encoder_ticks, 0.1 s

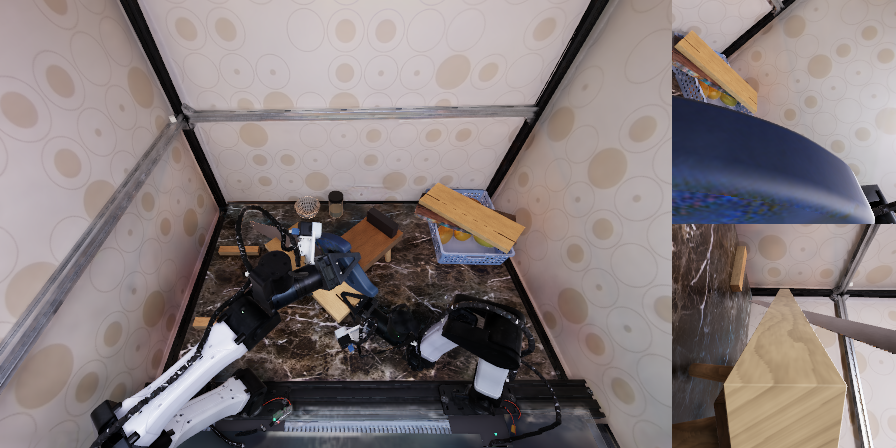R joints 59 106 24 83 9 -91, 236 49 139, 63 77 1, -1 0 100, 19. L joints -43 53 51 -2 18 -52, 218 40 373, 50 -86 -6, -49 -34 80, 28. Camera -121 74 891, 65 0 -76, -1 -100 -1
2723,3255,2318,2996,2149,1015,19,1563,2648,2631,2025,2254,1454,28

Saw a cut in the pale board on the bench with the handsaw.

2723,3232,2318,2949,2150,1017,0,1592,2673,2729,1934,2282,1465,0
